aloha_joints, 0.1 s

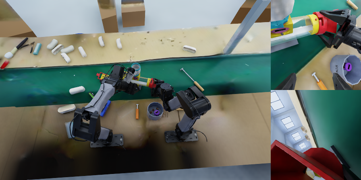R joints 20 94 18 54 0 110, 356 -94 58, 87 32 -38, -46 21 -87, 71. L joints -20 78 57 -38 29 5, 282 43 148, 25 -60 -76, -60 -71 36, 60. Camera -193 49 982, 48 -1 -88, -6 -100 -2
[-0.357, 1.353, 1.001, -0.668, 0.506, 0.081, 0.65, 0.351, 1.646, 0.321, 0.948, 0.001, 1.916, 0.78]

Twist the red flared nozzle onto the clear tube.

[-0.357, 1.353, 1.001, -0.668, 0.506, 0.081, 0.66, 0.330, 1.668, 0.336, 0.956, -0.068, 1.903, 0.33]
